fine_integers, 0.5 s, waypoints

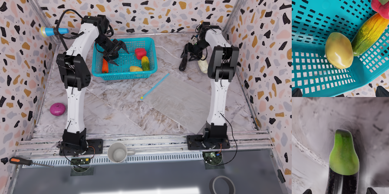R 508 -272 32, 13 41 -91, -15 -89 -42, 55. L 435 107 132, -9 -56 -82, 58 -70 42, 83. Camera -187 8 842, 47 -2 -88, -4 -100 0
50796,-27169,3203,-26985,2473,-1277,5452,43481,10702,13188,24653,7511,-3517,8324

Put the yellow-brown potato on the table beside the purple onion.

50469,-28211,9657,-27085,2358,-1356,5498,43158,5747,7052,25450,7724,-4356,7624
